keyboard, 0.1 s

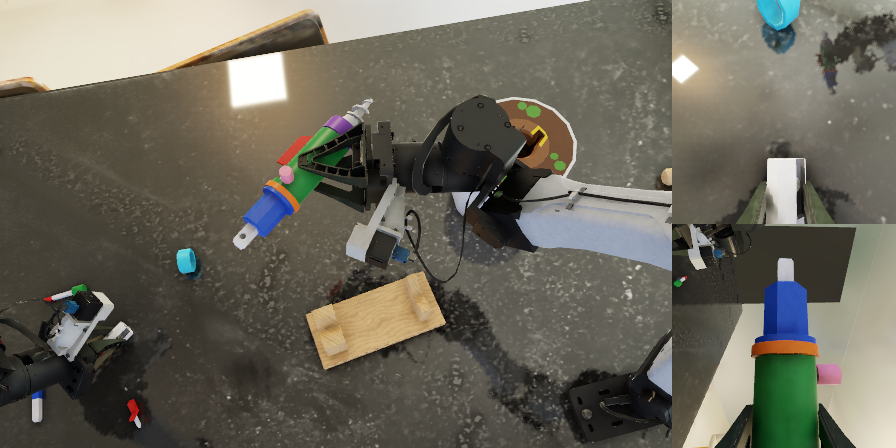R -76 565 301, -100 -7 -2, 7 -100 0, 40. L -404 828 170, 47 75 47, 74 -5 -67, 24. Camera 844, -8 92 38, 100 8 0

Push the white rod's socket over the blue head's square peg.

R> x40 L> d8 r21 w9 k1 l2 x24
